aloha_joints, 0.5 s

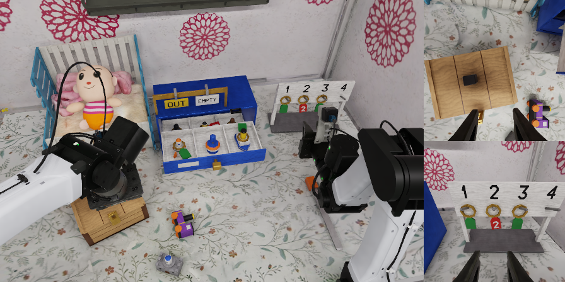R joints -9 105 25 74 -1 -1, 426 -367 114, 99 -13 -10, -13 -99 1, 33. L joints -38 89 70 -53 -17 -47, 294 130 137, 43 5 -90, 17 -98 3, 43. Camera -119 2 745, 65 -12 -76, -18 -98 0
[-0.667, 1.553, 1.213, -0.920, -0.293, -0.817, 0.46, -0.153, 1.840, 0.441, 1.291, -0.025, -0.018, 0.36]

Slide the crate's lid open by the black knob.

[-0.633, 1.519, 1.140, -0.923, -0.422, -0.972, 0.47, -0.153, 1.840, 0.441, 1.291, -0.025, -0.019, 0.37]
